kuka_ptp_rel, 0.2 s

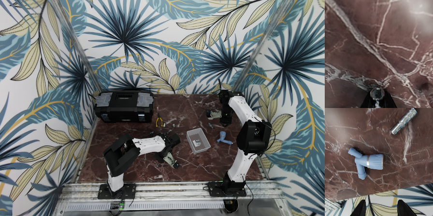R joints -1 112 100 -82 15 -70, 355 -357 142, -9 -25 -96, 94 -35 0, 38. L joints -55 106 63 -46 -1 78, 181 49 14, 0 1 -100, -72 69 0, 15. Camera -91 64 896, 61 -2 -79, -2 -100 1

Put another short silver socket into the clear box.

R: GRIP(38.2)
L: PTP_REL {A1 -0.50, A2 -1.96, A3 7.29, A4 -7.16, A5 -0.56, A6 -5.22}
L: GRIP(0.0)
